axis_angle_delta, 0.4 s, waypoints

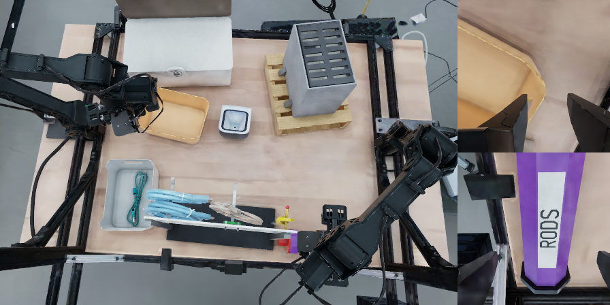R -302 -250 98, -2 -22 -97, 100 -3 -1, 77. L 10 299 121, 1 0 -100, -31 95 0, 32. Camera -307 12 942, 27 2 -96, 5 -100 0

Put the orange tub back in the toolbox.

right position: 0.0 0.0 0.0; rotation: 0.08 -0.98 -0.20 0.1; gripper: 7.8
left position: 3.9 0.2 0.2; rotation: -0.23 -0.48 -0.85 31.3
